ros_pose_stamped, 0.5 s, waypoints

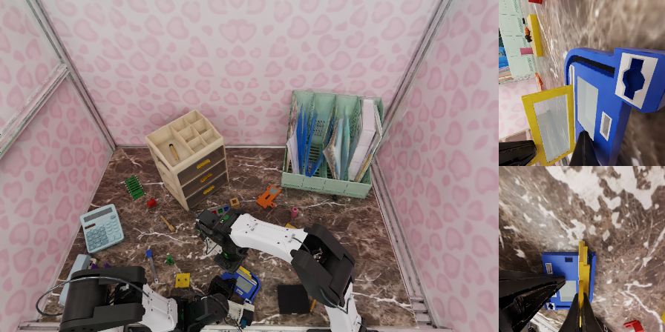R 201 2 71, -1 0 -100, 83 -56 -1, 4. L 159 8 21, 70 -47 -54, -45 29 -84, 0. Camera -103 -57 912, 63 2 -77, 1 -100 -1
right_pose: {position: {x: 0.2009, y: 0.0021, z: 0.0705}, orientation: {x: -0.882, y: -0.471, z: 0.002, w: 0.003}}
right_gripper: {position: 0.0040}
left_pose: {position: {x: 0.1592, y: 0.0083, z: 0.0205}, orientation: {x: -0.415, y: 0.772, z: -0.426, w: 0.223}}
left_gripper: {position: 0.0000}

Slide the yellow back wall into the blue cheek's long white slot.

right_pose: {position: {x: 0.1882, y: -0.0172, z: 0.0683}, orientation: {x: -0.881, y: -0.473, z: 0.029, w: -0.015}}
right_gripper: {position: 0.0000}
left_pose: {position: {x: 0.1522, y: 0.0264, z: -0.0022}, orientation: {x: -0.403, y: 0.803, z: -0.375, w: 0.227}}
